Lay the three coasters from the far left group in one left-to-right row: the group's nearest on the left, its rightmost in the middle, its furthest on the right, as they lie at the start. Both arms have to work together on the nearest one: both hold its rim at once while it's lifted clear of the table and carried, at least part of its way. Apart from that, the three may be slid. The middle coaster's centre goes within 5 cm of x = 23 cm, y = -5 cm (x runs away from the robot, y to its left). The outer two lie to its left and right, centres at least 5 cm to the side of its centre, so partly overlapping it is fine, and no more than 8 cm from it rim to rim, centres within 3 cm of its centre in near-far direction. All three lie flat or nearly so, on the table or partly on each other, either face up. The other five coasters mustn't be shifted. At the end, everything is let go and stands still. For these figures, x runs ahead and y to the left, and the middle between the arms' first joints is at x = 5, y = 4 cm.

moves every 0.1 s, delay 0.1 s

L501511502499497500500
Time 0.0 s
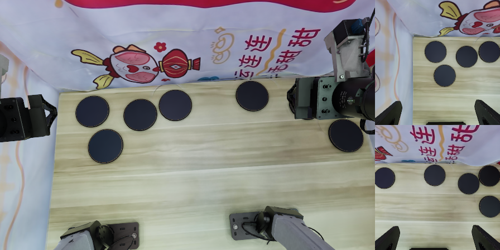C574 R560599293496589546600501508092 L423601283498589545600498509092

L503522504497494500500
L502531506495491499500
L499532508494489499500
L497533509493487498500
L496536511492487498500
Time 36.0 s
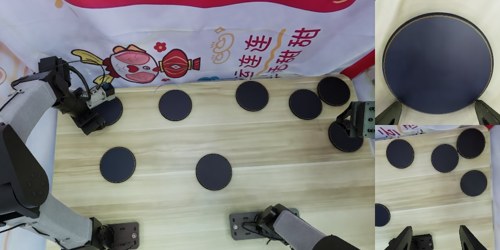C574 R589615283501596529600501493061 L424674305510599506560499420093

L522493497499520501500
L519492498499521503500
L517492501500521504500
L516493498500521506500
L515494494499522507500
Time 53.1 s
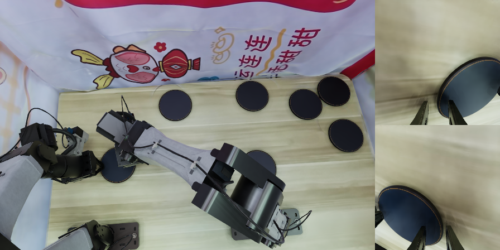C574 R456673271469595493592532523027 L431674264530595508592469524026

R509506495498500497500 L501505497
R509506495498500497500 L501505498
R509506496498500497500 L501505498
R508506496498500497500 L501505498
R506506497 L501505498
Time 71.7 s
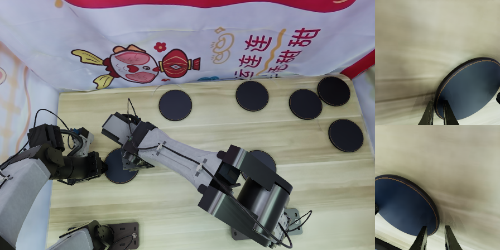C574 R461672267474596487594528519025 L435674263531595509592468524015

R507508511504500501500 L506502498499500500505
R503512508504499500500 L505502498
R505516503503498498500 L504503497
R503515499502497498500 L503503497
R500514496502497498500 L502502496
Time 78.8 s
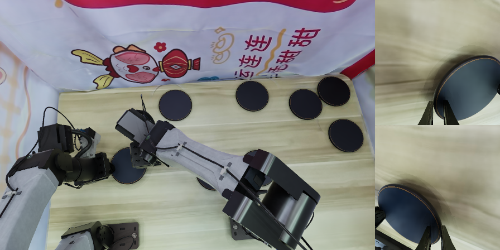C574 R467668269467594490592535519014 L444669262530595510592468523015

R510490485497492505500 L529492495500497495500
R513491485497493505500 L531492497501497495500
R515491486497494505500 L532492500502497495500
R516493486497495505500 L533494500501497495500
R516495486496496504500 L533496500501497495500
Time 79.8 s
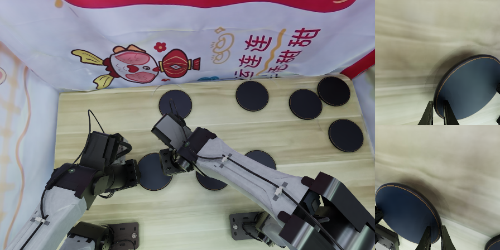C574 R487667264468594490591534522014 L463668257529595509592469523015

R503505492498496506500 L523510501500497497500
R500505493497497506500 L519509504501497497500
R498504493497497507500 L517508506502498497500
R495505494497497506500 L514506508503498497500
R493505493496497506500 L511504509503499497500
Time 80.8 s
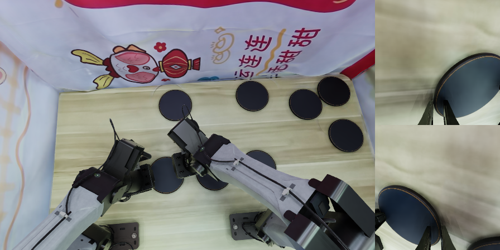C574 R494673263467594491591534524014 L471674254530595507591469527015

R494508492494498502500 L503502510504500499500
R495509493494499501500 L502504510504500500500
R495509493494499501500 L502504510504500500500
R495508493494499501500 L502504510504500500500
R495508493494499501500 L502504510504500500500
R495508493494499501500 L502504510504500500500
R495508493494499501500 L502504510504500500500
R495508493495499501500 L502504510504500500500
R495508493494499501500 L502504510504500500500
R495508493494499501500 L502504510504500500500
R495508493494499501500 L502504510504500500500
R495508493494499501500 L502504510504500500500
R495508493495499501500 L502504510504500500500
R495508493494499501500 L502504510504500500500
R495508492494499501500 L502504510504500500500
R498503497498499501508 L498501509504498500514
R501498502502500500508 L493498508503496500507
R504495502501500500511 L491495508503496501507
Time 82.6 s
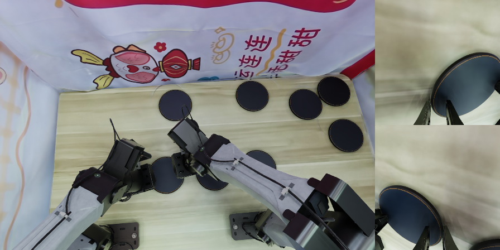C574 R494673263466594491590535524020 L472674255532594507591467527023

R507492501501500499507 L490491507503497502500
R507486504501501498509 L488483511505497503509
R507481508502501497506 L486476515507497505507
R510468515503502497509 L481462520509497506509
R513457520505502498507 L476453521510498507506
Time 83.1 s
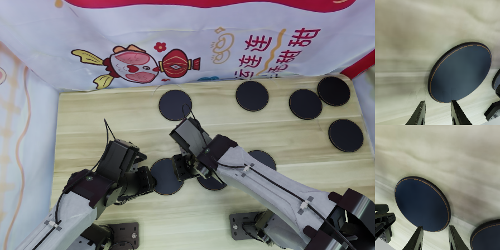C574 R494665261463592488588539525035 L472668252537593503589464529035

R520450524505502497509 L470446521510498507508
R523447526505501497506 L466443521510499508506
R523459525504501496500 L468454518508502508500
R522472524503500495500 L472466513505505509500
R517489517502499494500 L477483510504505510500
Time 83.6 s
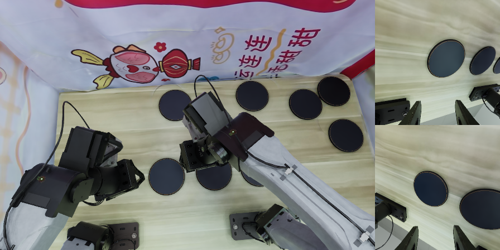C574 R501643266461592490589540524045 L465646253538592504588463531044

R512499513502499494500 L481494512505504510500
R508505510501500494500 L483499512505501509500
R508506509500501493500 L483500511504500509500
R509506509500502493500 L483500511504499509500
R509506510500502493500 L483500511504499510500
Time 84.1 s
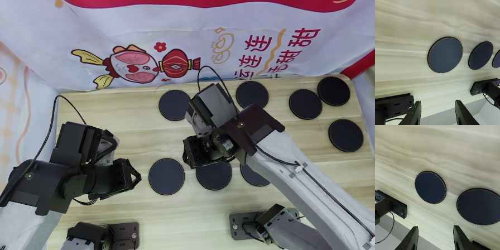C574 R502641268461592489588540526045 L464644253538592504589462527044

R508507509501502494500 L484501509504499509500
R506506507501501495500 L485502507503499509500
R504503504501501497500 L488503504502499508500
R502502502 L491502503501499506500
L494502501500499504500
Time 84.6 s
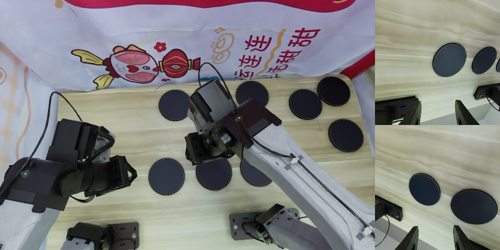C574 R504643270466594491590535525045 L461644256532594507591467526044

L497501501
hold
hold
hold
hold
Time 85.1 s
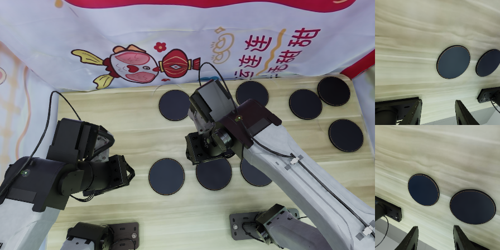C574 R504643270466594491590535525045 L460644256530595507592469526044

hold
hold
hold
hold
hold
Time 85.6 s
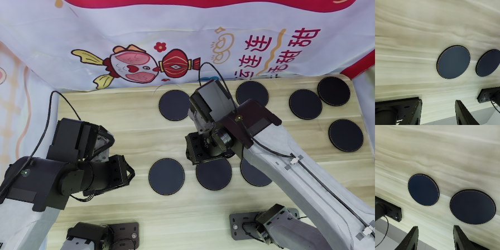C574 R504643270466594491590535525045 L460644256530595507592469526044

hold
hold
hold
hold
hold
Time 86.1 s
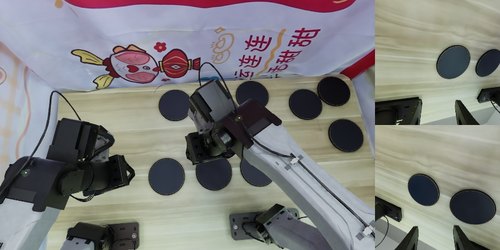C574 R504643270466594491590535525045 L460644256530595507592469526044

done
